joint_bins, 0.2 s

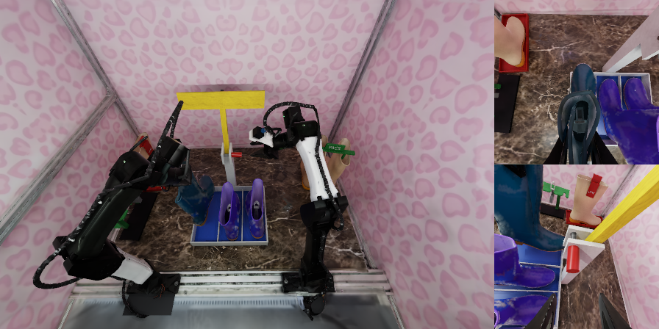R joints 10 115 136 -80 -53 -72, 401 -101 349, 16 85 -50, 96 -2 28, 46. L joints -39 89 117 -89 -21 -35, 282 149 346, 57 -2 -82, 0 -100 3, 22. Camera -112 -82 889, 63 1 -78, -1 -100 -2

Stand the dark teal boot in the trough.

128 128 128 128 128 128 128 122 127 128 127 128 127 0
